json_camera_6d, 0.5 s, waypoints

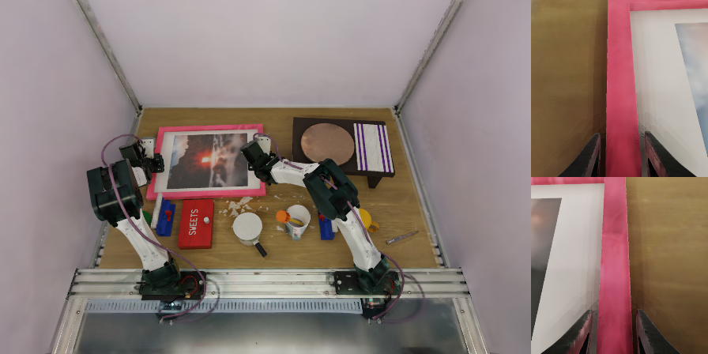R -16 -84 1124, -3 -34 94, 100 -1 3, 22. L -428 -76 1119, -4 -36 93, 100 -3 3, 21. Camera 950, 0 -51 -86
{"right": {"position": [-0.016, -0.084, 1.124], "rotation": [0.004, -0.939, -0.345, 0.999, -0.008, 0.033], "gripper": 0.022}, "left": {"position": [-0.428, -0.076, 1.119], "rotation": [-0.016, -0.932, -0.361, 0.999, -0.027, 0.028], "gripper": 0.021}}

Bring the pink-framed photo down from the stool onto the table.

{"right": {"position": [-0.011, -0.086, 1.102], "rotation": [-0.013, -0.947, -0.321, 1.000, -0.020, 0.019], "gripper": 0.044}, "left": {"position": [-0.428, -0.078, 1.096], "rotation": [-0.011, -0.943, -0.333, 1.000, -0.019, 0.023], "gripper": 0.044}}
